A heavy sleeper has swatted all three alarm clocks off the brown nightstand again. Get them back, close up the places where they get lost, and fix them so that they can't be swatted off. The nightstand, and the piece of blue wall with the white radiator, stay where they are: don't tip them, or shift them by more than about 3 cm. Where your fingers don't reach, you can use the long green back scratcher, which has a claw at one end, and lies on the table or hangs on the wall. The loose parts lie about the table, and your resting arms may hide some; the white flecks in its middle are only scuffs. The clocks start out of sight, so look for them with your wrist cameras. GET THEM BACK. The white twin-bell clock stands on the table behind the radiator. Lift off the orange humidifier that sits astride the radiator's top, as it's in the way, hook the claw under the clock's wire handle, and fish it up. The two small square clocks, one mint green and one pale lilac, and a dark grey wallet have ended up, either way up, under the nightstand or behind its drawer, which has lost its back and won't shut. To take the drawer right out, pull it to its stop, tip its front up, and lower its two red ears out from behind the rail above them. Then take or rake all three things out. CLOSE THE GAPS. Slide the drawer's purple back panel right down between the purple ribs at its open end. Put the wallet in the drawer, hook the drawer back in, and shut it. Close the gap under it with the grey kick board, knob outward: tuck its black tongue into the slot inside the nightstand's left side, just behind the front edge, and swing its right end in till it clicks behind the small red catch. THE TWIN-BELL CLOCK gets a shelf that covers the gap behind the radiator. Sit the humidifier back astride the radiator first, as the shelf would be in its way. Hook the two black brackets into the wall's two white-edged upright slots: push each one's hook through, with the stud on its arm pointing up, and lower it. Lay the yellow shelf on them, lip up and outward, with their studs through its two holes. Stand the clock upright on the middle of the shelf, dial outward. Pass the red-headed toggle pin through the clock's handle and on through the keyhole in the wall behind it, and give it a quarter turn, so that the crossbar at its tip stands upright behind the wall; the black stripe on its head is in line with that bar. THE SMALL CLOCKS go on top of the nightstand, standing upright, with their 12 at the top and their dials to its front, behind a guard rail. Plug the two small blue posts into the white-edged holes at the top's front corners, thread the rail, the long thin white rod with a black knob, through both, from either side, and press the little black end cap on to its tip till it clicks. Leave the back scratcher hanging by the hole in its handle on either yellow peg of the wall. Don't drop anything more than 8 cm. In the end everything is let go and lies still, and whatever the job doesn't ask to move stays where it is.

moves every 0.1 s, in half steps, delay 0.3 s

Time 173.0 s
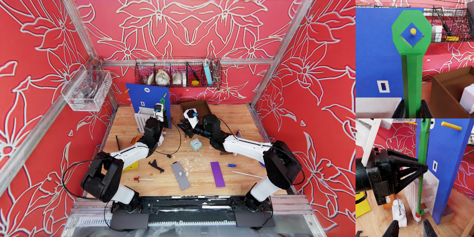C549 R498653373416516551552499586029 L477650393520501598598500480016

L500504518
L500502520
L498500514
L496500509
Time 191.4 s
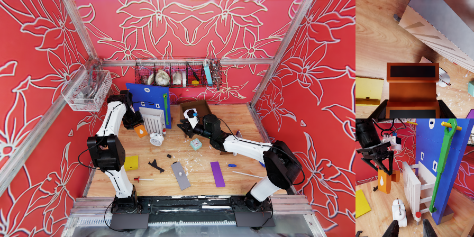C549 R498653373416516551552499586029 L439670379514597519591479535054

L511430514542548524490
L512432512541548526490
L511436510539546525490
L513438519536538521490
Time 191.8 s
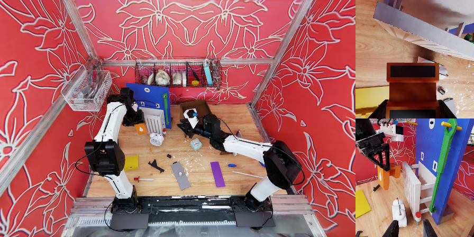C549 R498653373416516551552499586029 L442663379512595528598484511054

L516440527534532518490
L516452552530522512490
L511456567529512509490
L507468574524506505490
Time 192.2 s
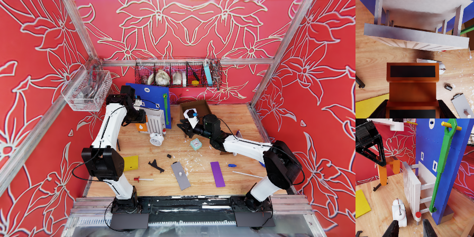C549 R498653373416516551552499586029 L445657378511593535599492489054

L504480566520504505490
L504484557518504504490
L505482551518504504490
L507482547518504504490
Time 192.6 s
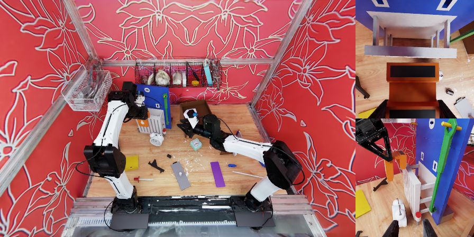C549 R498653373416516551552499586029 L447654384511591540598495483054

L505484546518504504490
L504486544518502504490
L503484546519502502490
L505482546519502502490
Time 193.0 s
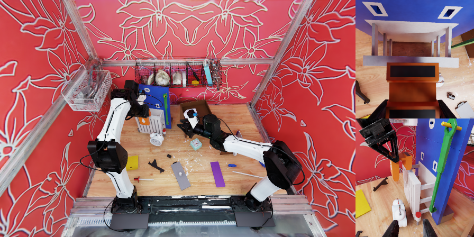C549 R498653373416516551552499586029 L448655388511591539598496482054

L504478544519502502490
L503478537519502502490
L501476531519502502490
L500476529519502502490
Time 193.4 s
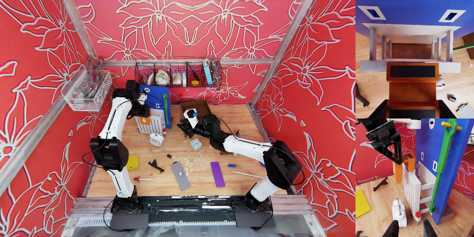C549 R498653373416516551552499586029 L448656390511592539598496482054

L500476529519502502490
L500476529519502502490
L501478527517502501490
L500480520514502502490
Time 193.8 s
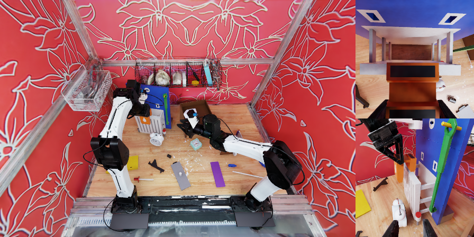C549 R498653373416516551552499586029 L448657391511592539598496481054

L501484512510502502490
L500488504506500501490
L500492500
L499494497
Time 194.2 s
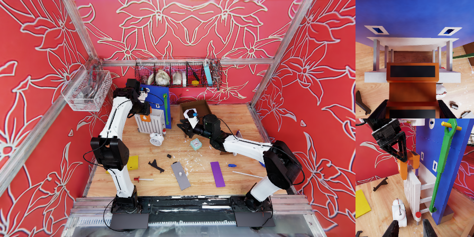C549 R498653373416516551552499586029 L448655394511589544598497481054

L500494496
L498494495
L500496496
L500498496
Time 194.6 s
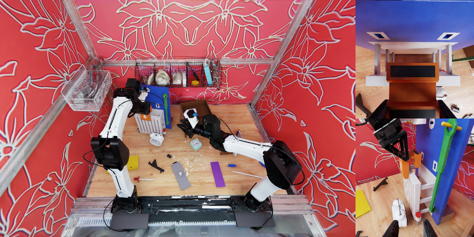C549 R498653373416516551552499586029 L449654395511588546598498480054

hold
L499502497
L499504497
L499504497
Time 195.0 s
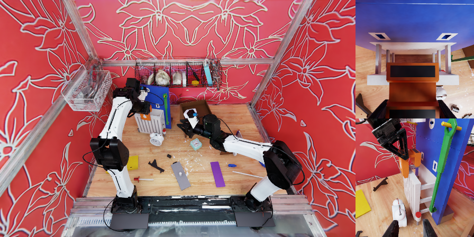C549 R498653373416516551552499586029 L449653395511588547598499480054

L499504497
L499504497
L499504497
L499504497
L499504497
L500514504500500500490
L501522512504500500490
L502532514
L502532519509500500490
L501528521510500498490
L502526519510500498490
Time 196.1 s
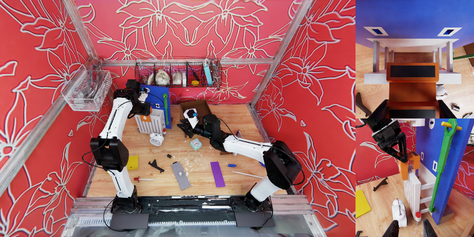C549 R498653373416516551552499586029 L449657394511589545598498480054

L501520516509500500490
L500518509504500500490
L499512506
L500510504
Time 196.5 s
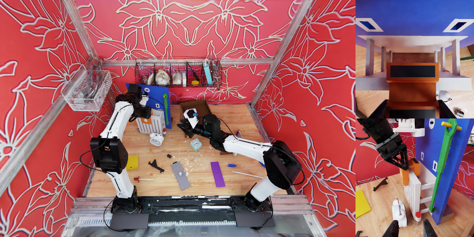C549 R498653373416516551552499586029 L449662394511588546598498480054

L501510503503500499490
L500514500
L500518500497500501490
L499516497
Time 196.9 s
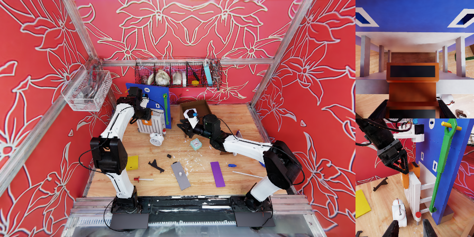C549 R498653373416516551552499586029 L449666394511588546598498480054

L499510497
L499510497
L501508498
L501508498
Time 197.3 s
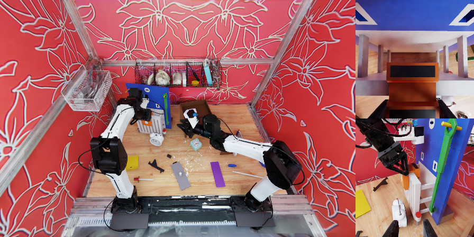C549 R498653373416516551552499586029 L449667394511588547598498480054

L501508498
L501508498
L501508498
L501506498
L501506498
L501504498
L501504498
L501504498
L501504498
L501504498
L501504498
L501504498
L501504498
L499504497
R529498498493508497500 L499504497498500499520
R561498498488514492500 L499504497498500499520
R587496494484520488500 L499504497498500499518
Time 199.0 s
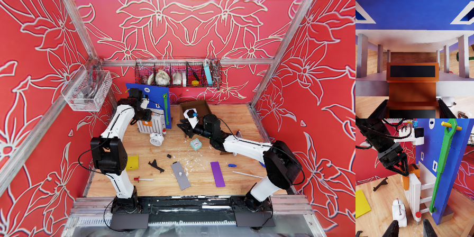C549 R498653373416516551552499586029 L449668394511588546598499480054

R577496496486518491500
R576508503483520490500 L499500506
R579524506478522485500 L499498506
R595530509475528484500 L499498506
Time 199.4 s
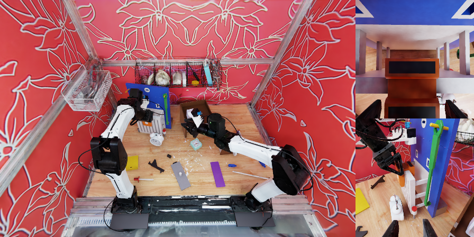C549 R505650372419519555556500583029 L449668393510589545598498480072

R575522504479522488500 L501498507
R575518500479522488500 L501498507
R579522497477524487500 L501496507
R593518499475528486500 L502498505
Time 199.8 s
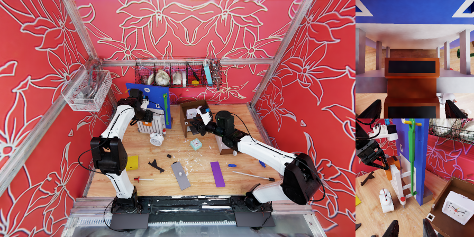C549 R517649374427526563565502576029 L449669393510589544598498480072

R600508494477530487500
R600504489479530488500
R596502488478530490500
R593500482478530490500 L495478482504502502500
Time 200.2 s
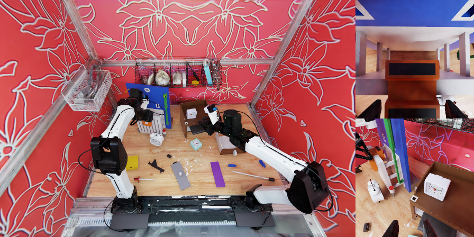C549 R530651375436536568574504567029 L449668394511588545598499480072

R591502476478528490500 L488454464509502504500
R589504471478528490500 L483432446514504504500
R566504476482522492500 L484430448515504505500
R567504470482522492500 L492438441511510510500
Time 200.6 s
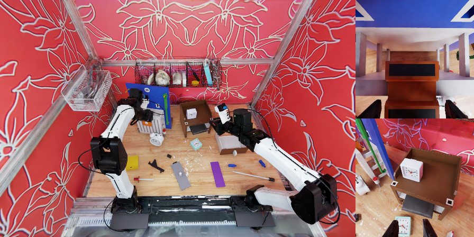C549 R544652373449546573584506554029 L449668394511588546598498480072

R574504464480524491500 L500462434503516512500
R586502458480528491500 L507478424497520516500
R587498450480530491500 L513486431495526520505
R584502444477530492500 L522490444496530522505
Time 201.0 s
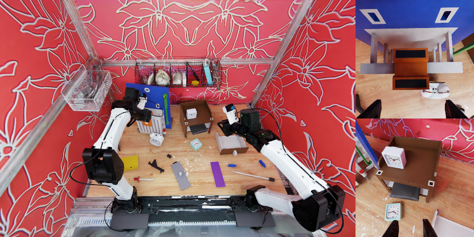C549 R555653370461554574590506544029 L448658387511584553597501477072

R583508440476530491500 L522498457496532522500
R581510432476530491500 L521506465493532523500
R579512426475530493500 L521508470493532523500
R574510422473530492500 L521506474495532524500
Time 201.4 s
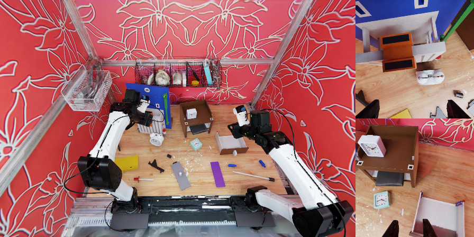C549 R568652364474561575596504529029 L452656379513585550594507466077

R551508442480522495500 L511502481496522518500
R549506439481520493500 L513504486496524518500
R552504432481522493500 L516508490495526520500
R555498429483526494500 L524508491496530522500
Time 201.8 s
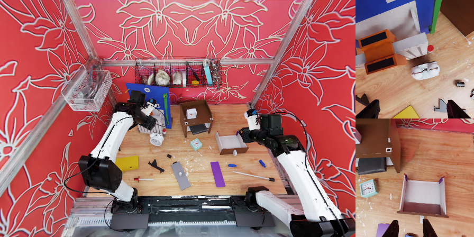C549 R579653356487569572599503516029 L456657377513588547587513453077

R538494447488518497500 L532508493495536524500
R521500465490510498500 L534508494496542527500
R508506482492504498500 L539512496495546529500
R504502486 L540516495495548529500
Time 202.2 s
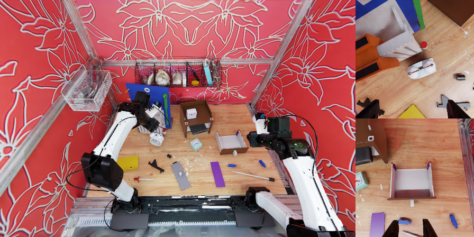C549 R588652347497574567600501503029 L460660375512590542578518440077

R504500491 L542516495497550530505
R503500493 L542516495497550530505
R503498495 L542516495497550530500
R502496496 L543516498497550530500
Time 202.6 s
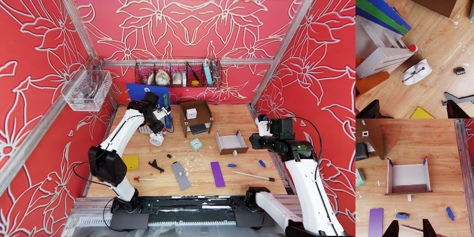C549 R589652344499575566600500501029 L467663375511592538563523426077

R503498499 L544520496495550529500
L544520496495550529500
L545522494495550529500
L545524493495550529500
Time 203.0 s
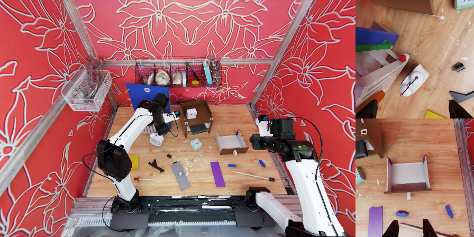C549 R589652344500576565600500500029 L477667375509594533536528411082

L546526491495552529500
L546526491495552529500
L547528489495552529500
L547528489495552529500
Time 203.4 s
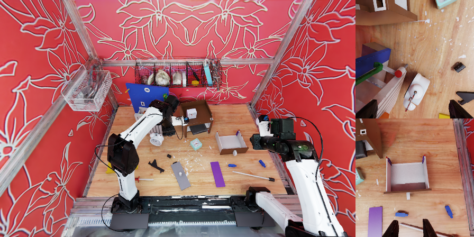C549 R590652343500576565600500500029 L486672375506596529510528404082

L548530487495552529505
L548532487495552529505
L547534485495552529500
L548536483495552531500
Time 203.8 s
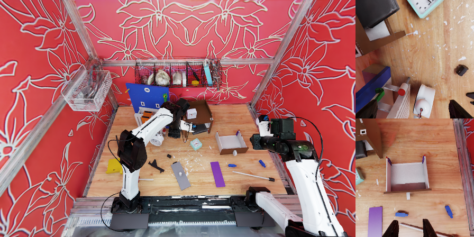C549 R590652343500576565600500500029 L495677375503596526485526405082

L547538480495552531500
L548540478495552531500
L547544476495552531500
L546544477495552531500
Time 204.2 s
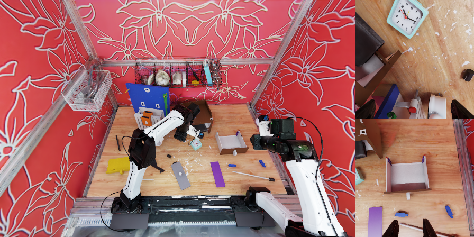C549 R590652343500576565600500500029 L507684373499597524456521413086

L545548475492552532500
L539548474492548532500
L522536477492538527500
L512528484494528522500
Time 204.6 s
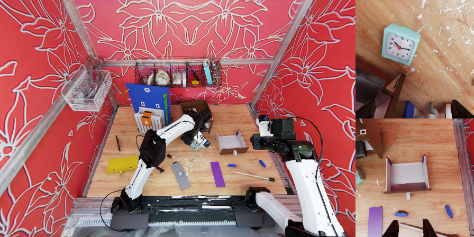C549 R590652343500576565600500500029 L518691371495597523433514427086

L511520492496520518500
L513516495498516514500
L509518495496512514500
L502520490496510514500
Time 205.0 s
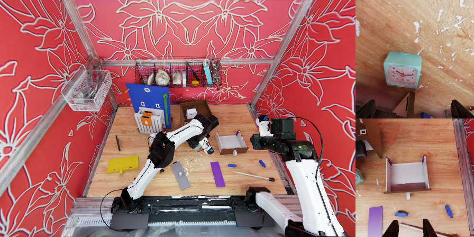C549 R590652343500576565600500500029 L525698368491597522420507440086

L500516487496510514500
L499512488497508512500
L498512490497508512500
L500512491497508512500
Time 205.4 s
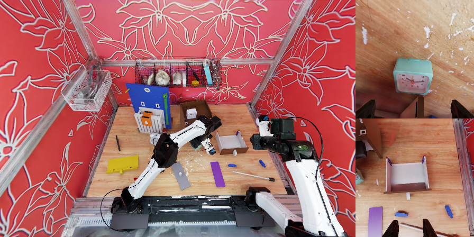C549 R590652344500576565600500500029 L529701369491597523417506444086

L497512492497508512500
L492510489497506512500
L485506489494504513500
L484504488495504511500
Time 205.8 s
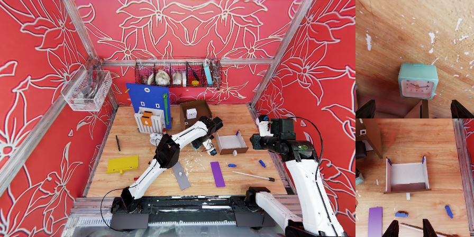C549 R590652344500576565600500500029 L532702370492597524416506446086

L483504490497504512500
L482506487496504514500
L484504488495502511500
L489504490497502507500
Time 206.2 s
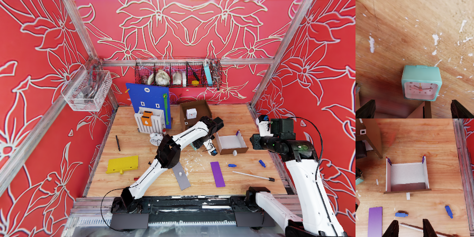C549 R590652344500576565600500500029 L533703370492597524416506447086

L495502497
hold
hold
hold
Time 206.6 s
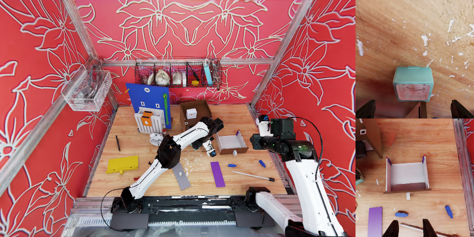C549 R590652344500576565600500500029 L531703368488597522415501448086

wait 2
L503520508
L502536514502500496500
L505548518
L507544519
L515526525507500490500
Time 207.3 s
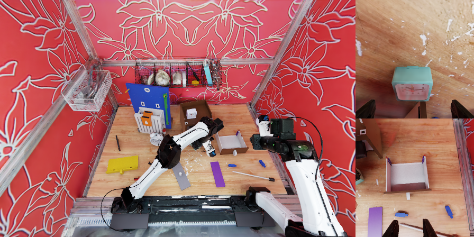C549 R590652344500576565600500500029 L530704368487597522414500448086

L510518522506500492500
L501520516
L499510517504498495500
L495510515502496496500
